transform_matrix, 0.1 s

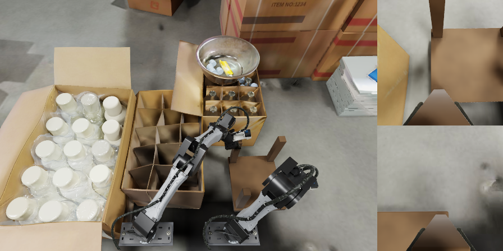R 175 -495 287, 1 -67 -74, -100 -1 0, 35. L 437 -267 264, -1 -67 -74, -100 0 1, 35. Camera -108 3 1286, 55 0 -84, 0 -100 0
right matrix: 0.010 -1.000 0.009 0.175 -0.738 -0.014 -0.675 -0.495 0.675 0.000 -0.738 0.287; gripper: 0.035
left matrix: 0.003 -1.000 -0.009 0.437 -0.738 0.003 -0.674 -0.267 0.674 0.009 -0.738 0.264; gripper: 0.035

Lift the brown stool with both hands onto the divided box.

right matrix: 0.012 -1.000 0.011 0.177 -0.763 -0.016 -0.647 -0.494 0.647 -0.001 -0.763 0.314; gripper: 0.000
left matrix: -0.025 -0.999 0.039 0.447 -0.700 -0.011 -0.714 -0.273 0.714 -0.045 -0.699 0.341; gripper: 0.000
